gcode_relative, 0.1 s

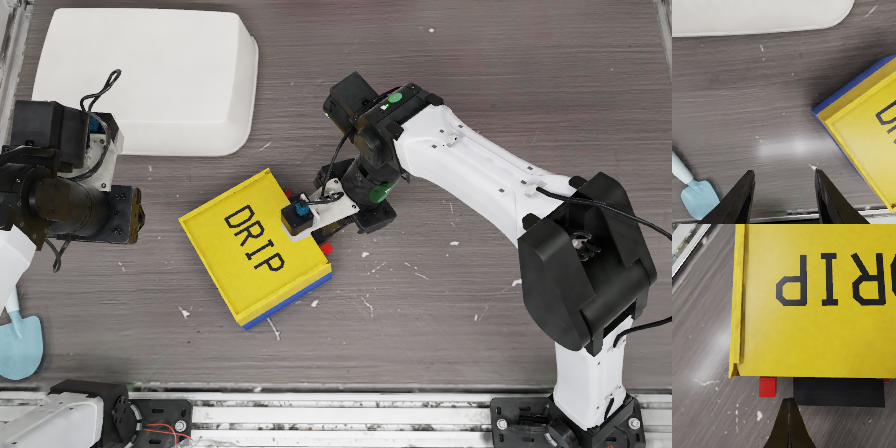R 254 11 84, -29 44 -85, 84 54 -1, 0. L 246 279 156, 26 -3 -96, -8 -100 1, 48. Camera -8 -7 851, 33 1 -94, 0 -100 -2

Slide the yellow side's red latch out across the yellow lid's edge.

T1 G91 G1 X-1.9 Y-1.7 Z1.0
T2 G91 G1 X0.0 Y0.0 Z0.0 A0.0 B0.0 C0.0 S47.7
